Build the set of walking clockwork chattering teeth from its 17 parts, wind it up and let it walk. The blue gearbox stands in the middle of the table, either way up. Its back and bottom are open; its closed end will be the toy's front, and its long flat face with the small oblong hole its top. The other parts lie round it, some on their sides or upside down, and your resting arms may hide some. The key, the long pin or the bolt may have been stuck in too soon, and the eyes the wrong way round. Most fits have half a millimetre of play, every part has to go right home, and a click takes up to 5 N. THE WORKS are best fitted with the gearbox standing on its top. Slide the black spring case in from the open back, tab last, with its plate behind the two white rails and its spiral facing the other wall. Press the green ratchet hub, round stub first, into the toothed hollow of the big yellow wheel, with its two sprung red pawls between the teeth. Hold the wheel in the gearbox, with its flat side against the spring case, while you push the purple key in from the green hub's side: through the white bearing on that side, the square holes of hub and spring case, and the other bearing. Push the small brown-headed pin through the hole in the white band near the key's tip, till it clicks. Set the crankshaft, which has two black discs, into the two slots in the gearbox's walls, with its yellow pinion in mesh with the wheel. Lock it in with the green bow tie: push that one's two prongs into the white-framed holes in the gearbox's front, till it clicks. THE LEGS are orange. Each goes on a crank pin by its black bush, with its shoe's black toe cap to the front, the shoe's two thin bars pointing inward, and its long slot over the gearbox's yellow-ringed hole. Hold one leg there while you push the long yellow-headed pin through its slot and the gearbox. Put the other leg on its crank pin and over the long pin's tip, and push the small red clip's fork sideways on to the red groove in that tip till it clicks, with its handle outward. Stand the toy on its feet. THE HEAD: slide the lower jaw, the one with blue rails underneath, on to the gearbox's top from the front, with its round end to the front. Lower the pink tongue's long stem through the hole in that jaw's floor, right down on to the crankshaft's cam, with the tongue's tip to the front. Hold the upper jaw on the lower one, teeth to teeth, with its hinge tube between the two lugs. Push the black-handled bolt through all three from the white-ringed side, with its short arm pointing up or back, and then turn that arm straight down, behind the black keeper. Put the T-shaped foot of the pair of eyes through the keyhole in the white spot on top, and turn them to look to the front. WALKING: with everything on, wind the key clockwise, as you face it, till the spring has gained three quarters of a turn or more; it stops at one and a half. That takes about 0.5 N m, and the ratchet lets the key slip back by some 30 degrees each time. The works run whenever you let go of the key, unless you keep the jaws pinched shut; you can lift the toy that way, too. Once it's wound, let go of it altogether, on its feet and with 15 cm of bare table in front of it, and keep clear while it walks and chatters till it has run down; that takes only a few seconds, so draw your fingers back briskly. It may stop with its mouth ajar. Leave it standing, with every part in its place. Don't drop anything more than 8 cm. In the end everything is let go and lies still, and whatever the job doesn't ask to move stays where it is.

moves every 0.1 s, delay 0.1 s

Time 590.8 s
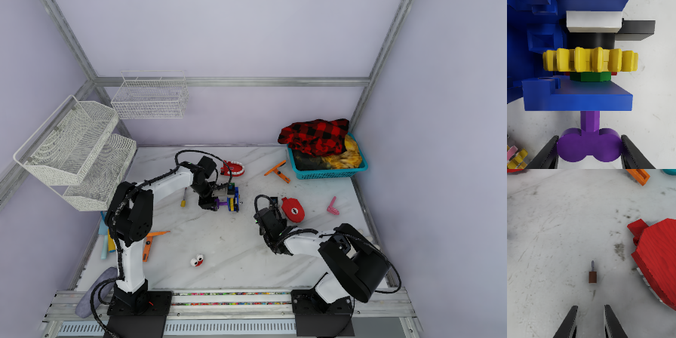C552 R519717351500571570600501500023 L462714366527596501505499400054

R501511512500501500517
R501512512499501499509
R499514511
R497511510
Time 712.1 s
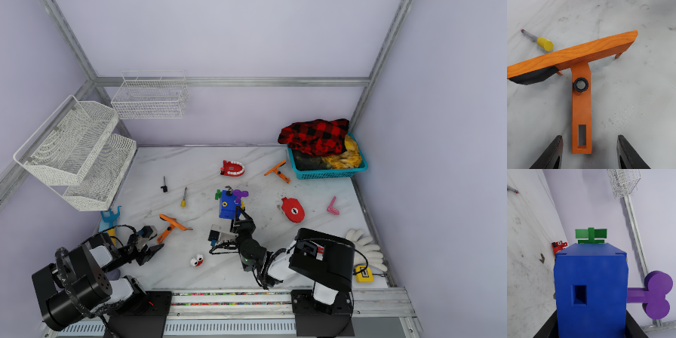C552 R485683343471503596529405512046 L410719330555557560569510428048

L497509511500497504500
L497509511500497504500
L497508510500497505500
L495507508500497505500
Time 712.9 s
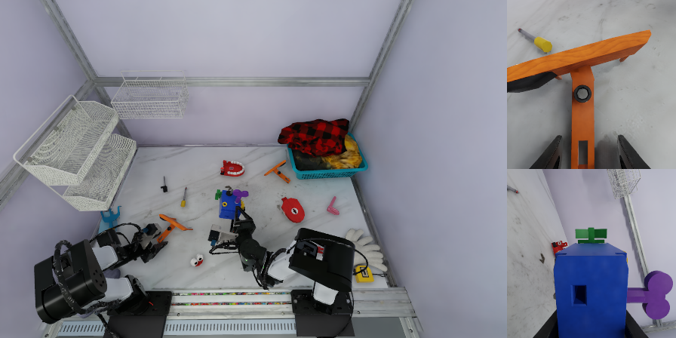C552 R485683343471503596529405512046 L411721333555557561569509429048

L494504503500498505500
L495503502500498504500
L497502502
L499501501
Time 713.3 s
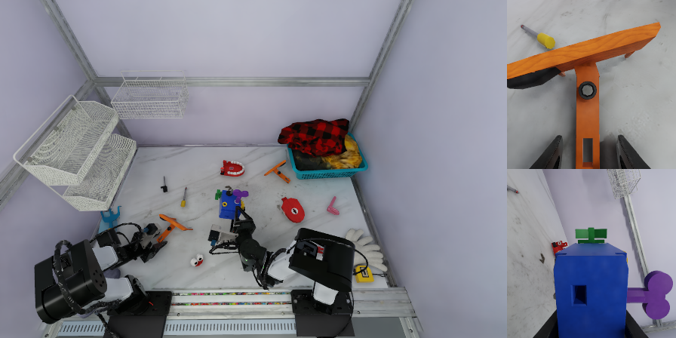C552 R485683343471503596529405512046 L410722333552559562570511430048

hold
hold
hold
L500498501500500500460
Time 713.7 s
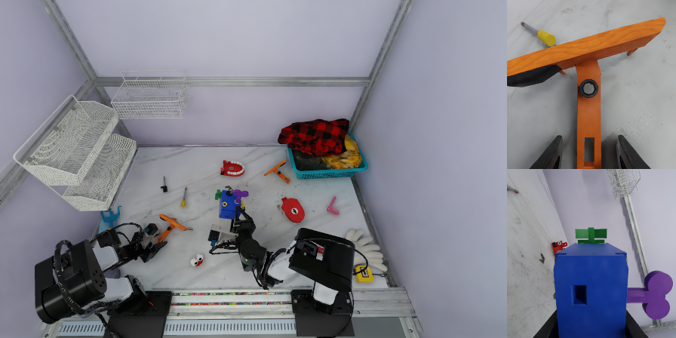C552 R485683343471503596529405512046 L410723333551560562571512430048

L500498500500500500460
L500499500500501500469
L500499500500501499481
L501500500500501499481
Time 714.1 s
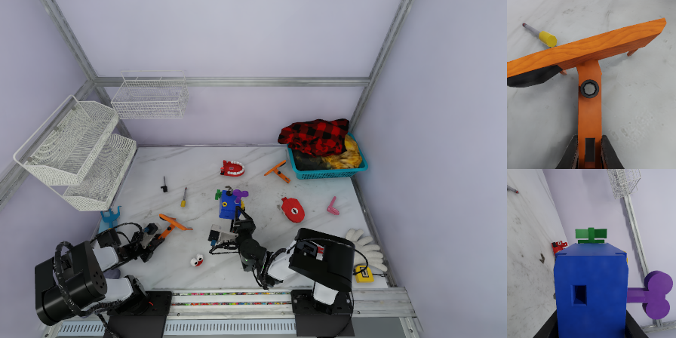C552 R485683343471503596529405512046 L410722333551560562571512430019

L500499500500500499481
hold
hold
hold
hold
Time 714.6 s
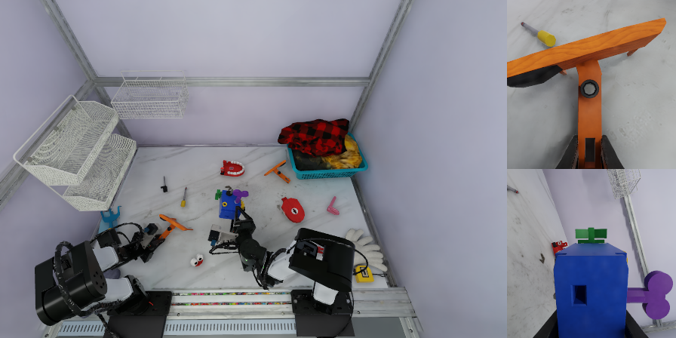C552 R485683343471503596529405512046 L410722333551560562571512430019

hold
L501489501
L501478501
L502469503498500497490
L504466504496500494490
L509471504488499488490
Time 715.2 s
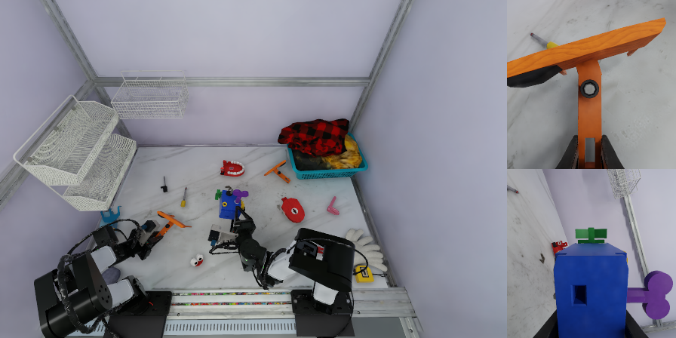C552 R485683343471503596529405512046 L409716335551559562570513430019

L515476503483498483490
L517477504480497481490
L517478505478495480490
L518479506477495480490
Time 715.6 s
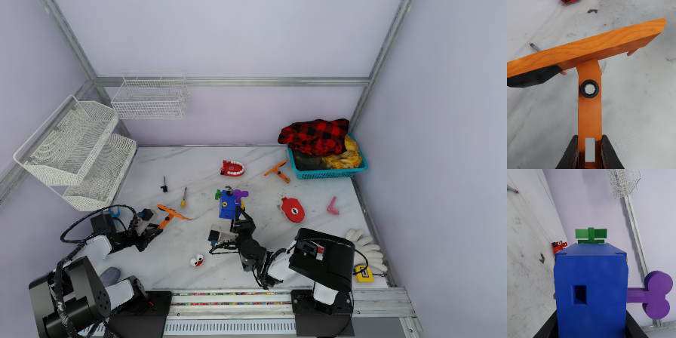C552 R485683343471503596529405512046 L412708337558561554571496429019

L518480507476494480490
R500502501496497498490 L518481507476494481490
R500504502492494495490 L518482507475494482490
R500506503487490492490 L519482507475494483490
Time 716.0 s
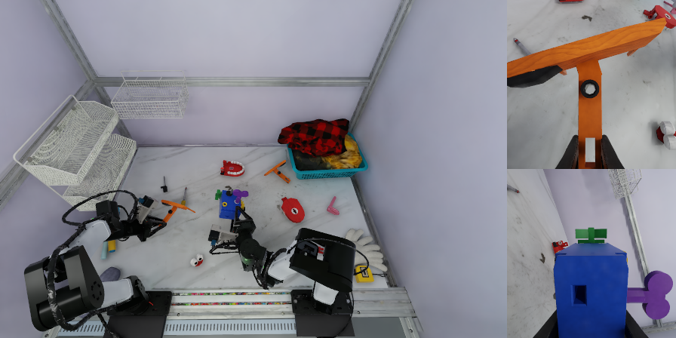C552 R485683343470504595529405513046 L417702341566562542570469436019

R499510503484487490490 L519483507475494484490
R497517502480485486490 L520484506474494485490
R495523500478483484490 L520485506474494486490
R495526499477482483490 L521486506473494488490
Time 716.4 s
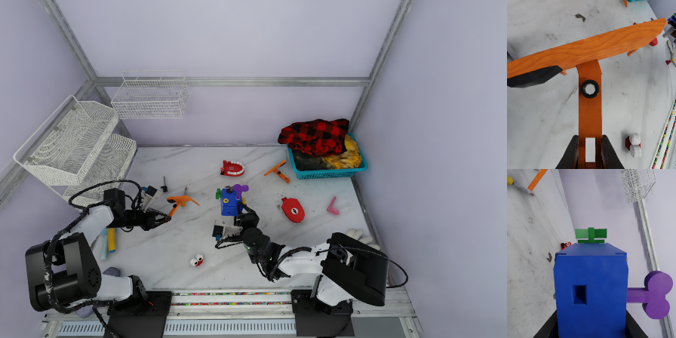C552 R486681345461517591521406527046 L422698344573562530567446449019

R496526497476482483490 L521486505473494489490
R497525496476482484490 L522488504472494490490
R497522495476482485490 L522489504472494490490
R498519494477482486490 L522491503471494491490
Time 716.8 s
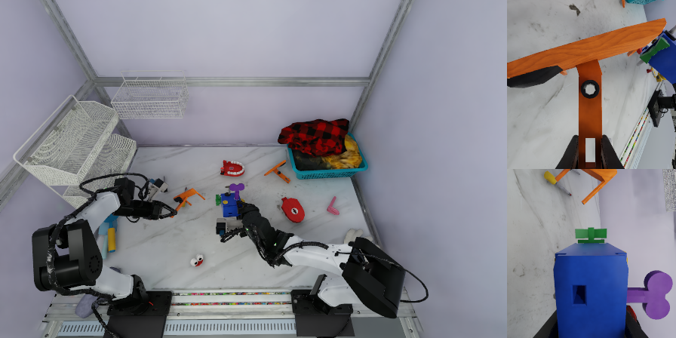C552 R486686347453541578503412548046 L428695347577561517563430466019

R498516494477481485490 L522491503471494492490
R499516493478481485490 L523492502471494494490
R499518493477480485490 L524493502471494494490
R501524490476480484490 L524494500470494496490
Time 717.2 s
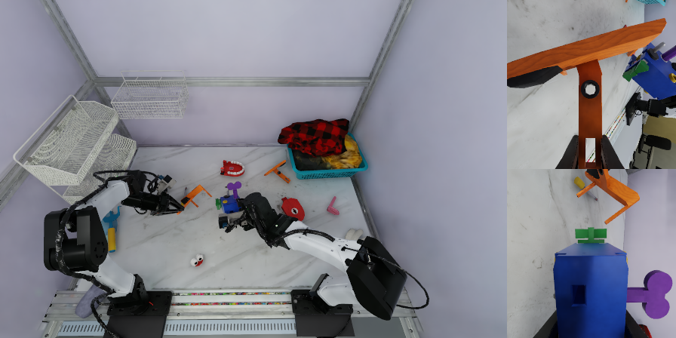C552 R486687350449560562487423563046 L435693349580560504560421488019

R502526488475480483490 L524495500470494497490
R503525486475480483490 L524497499470494498490
R504523485475479484490 L525498498469494499490
R505522484474479484490 L525499497469494500490
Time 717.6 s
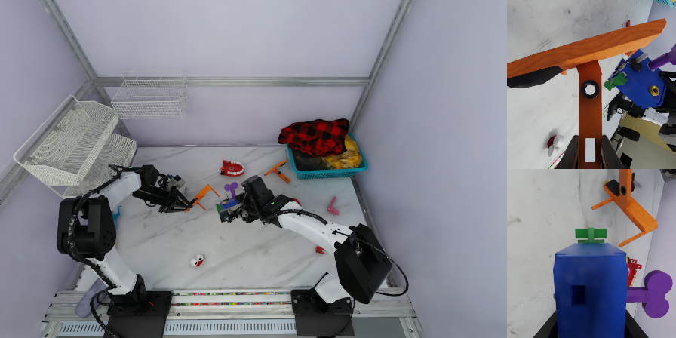C552 R486690352450576542468439573046 L442693351581558491559420510019

R507522482473480484490 L525500497469495501490
R509523479472480484490 L525501495469495502490
R511523476471480484490 L525502494468495503490
R513523474470480483490 L525503492468494505490
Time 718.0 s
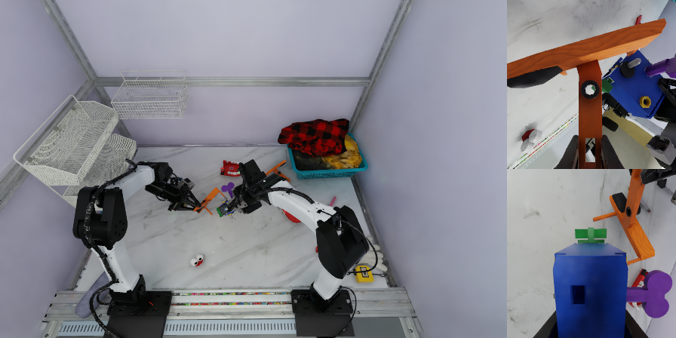C552 R485692355455587521451456575046 L450695352580556478560426532019

R514521472468480483490 L525503492468494506490
R515519470468481484490 L526505490468495507490
R514516469469482486490 L527507488467496508490
R513518467473485489490 L527509484467496508490
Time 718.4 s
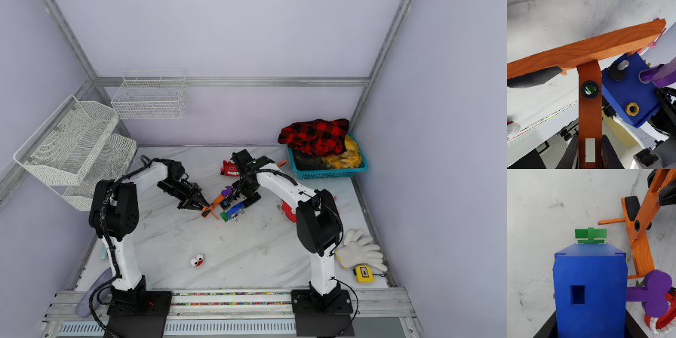C552 R487697357468595498436479574046 L458697352578554468562440550019

R510519468477488493490 L527510482467496509490
R506513469482491497490 L519506482473497507490
R502505473486494500490 L518504485477498507490
R499499478488495502490 L517502488480498506490
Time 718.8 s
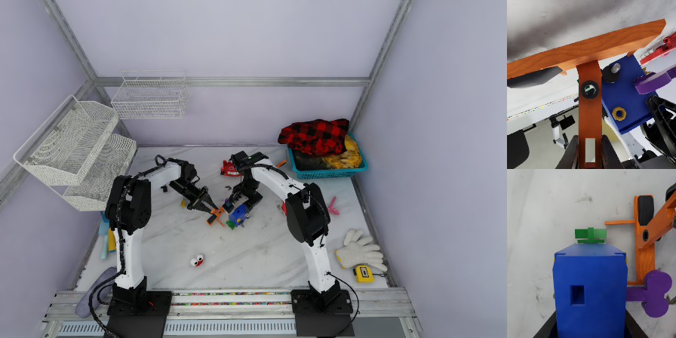C552 R490703355477596484429495570046 L464702351575552459565456562019

R498498479489496502490 L517503488481498505490
R499498479489497502490 L516502489484499504490
R505501474486497499490 L510499495488498503490
R509503472486498496490 L507496500491498502490
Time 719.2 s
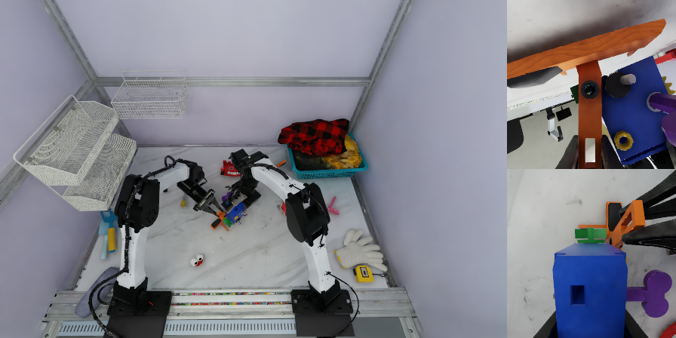C552 R487702357472595486428489568046 L470704349573550453567465566019

R510504474487498495490 L506496501492498502490
R510504474487499495490 L507497503494498501490
R510504475487499495490 L509497504496498500490
R509502476488499496490 L508496505498498500490
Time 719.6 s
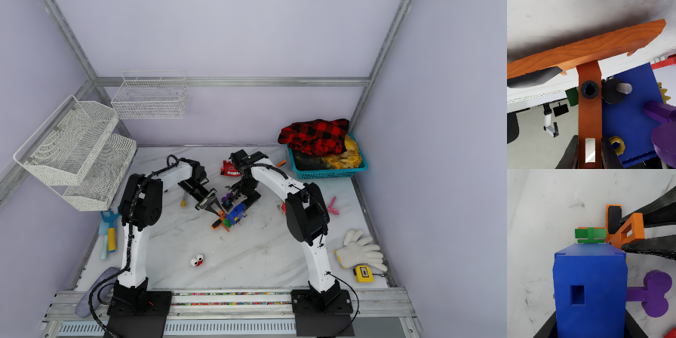C552 R488702356472595484427490568046 L471704350572549450567472569019

R508501478489499496490 L506495506
R506500480491499497490 L505494507501498498490
R506500489496500496490 L503496503
R504500493497500497490 L503496503
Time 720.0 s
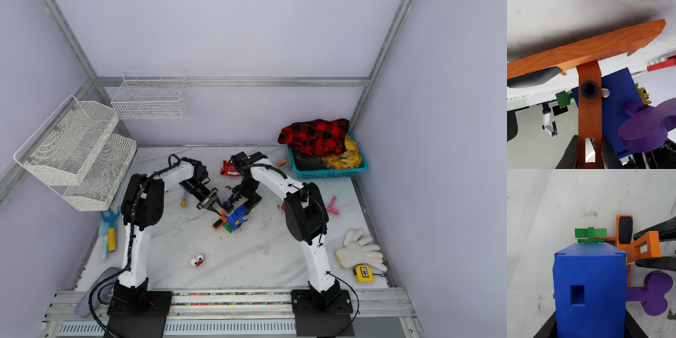C552 R489703352474594477427496568046 L472704350571549450567473569019

R504500494 L503497504
R502500499 L502497502
R502501506503501499490
R503501506503501499490
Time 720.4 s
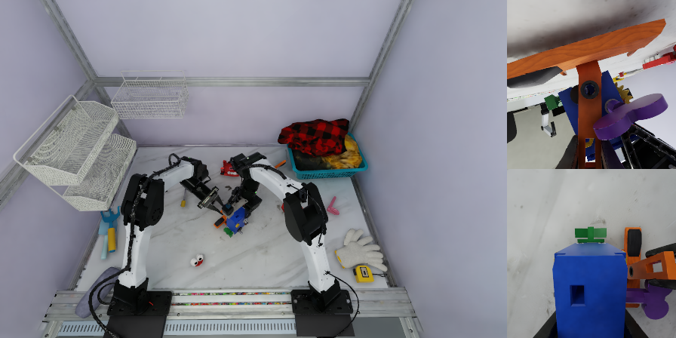C552 R489702349475593472426500567046 L473703351573548451566470569019

R503501506503501499490
R503501506503500499490 L499501498
R503501506503500499490 L499501498
R502501506503500499490 L499501498
R502501506503501499490 L499501499
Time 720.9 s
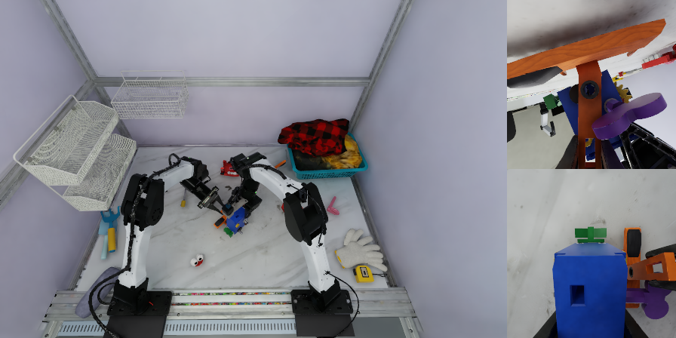C552 R489702349475593472426500567046 L473702351573548451566471570019

R502501505 L499501499
R501500504 L499501499
R500500502 L499501498
L499501499
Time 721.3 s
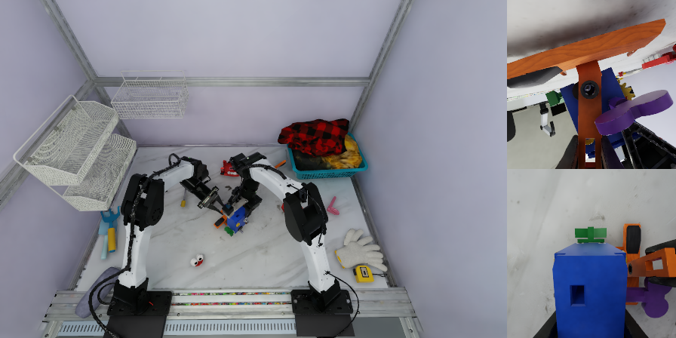C552 R489703350476594474426500567046 L473702351573548451565471570019

L499501499
L499501499
L499501498
R500498500
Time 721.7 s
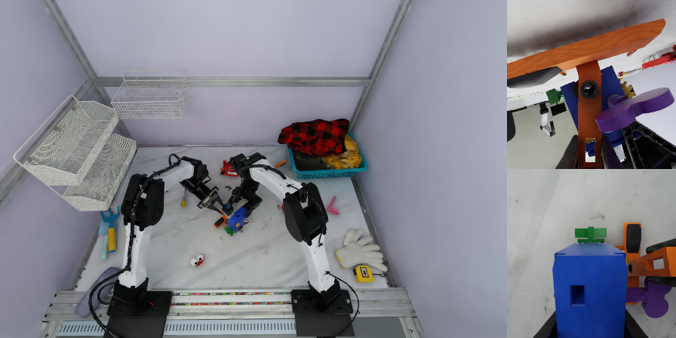C552 R489703350476594474426500567046 L473702351573547451566471570019

hold
R500498500
R500498500
R500498500
R500498500 L499504500
R500498500 L498506501500500499490
R500498500 L498506501
L499505500
L500502500
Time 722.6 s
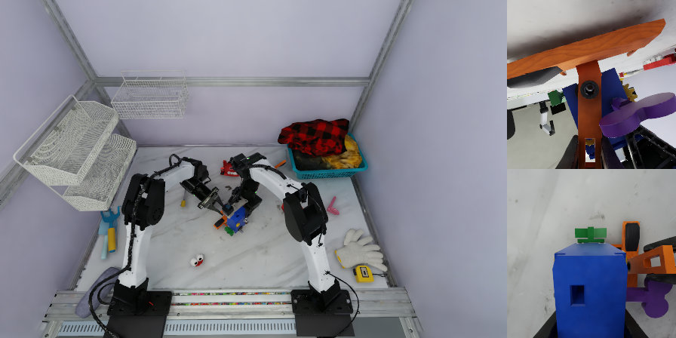C552 R489703350476594474426500568046 L473703351573547450566472570019

hold
hold
hold
hold
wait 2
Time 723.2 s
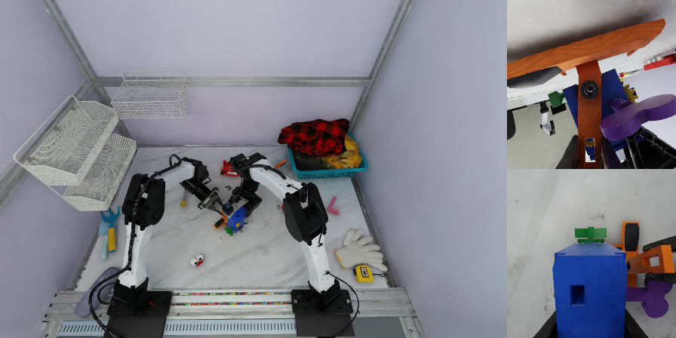C552 R489703350476594474426500568046 L473704351573547450566472570019

hold
hold
hold
hold
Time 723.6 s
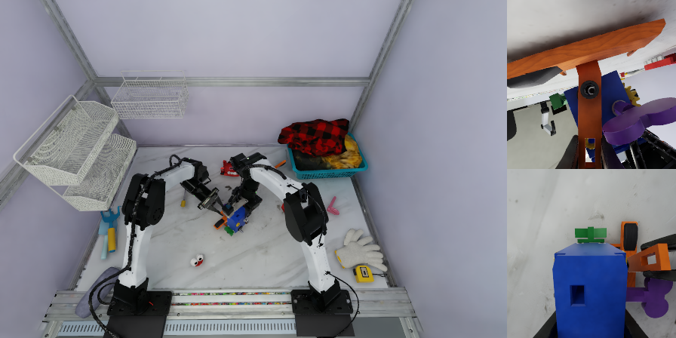C552 R489703350476594475426499568046 L473704351573547450566471570019

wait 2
L500499501500499501490
L500498502
L500498501
L500498501
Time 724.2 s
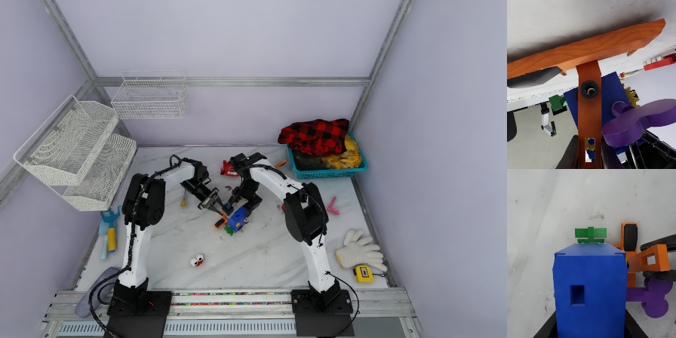C552 R489703350476594475426499568046 L473704351573547450566471569019

L501498500
L502498499
L503498498
L504497497
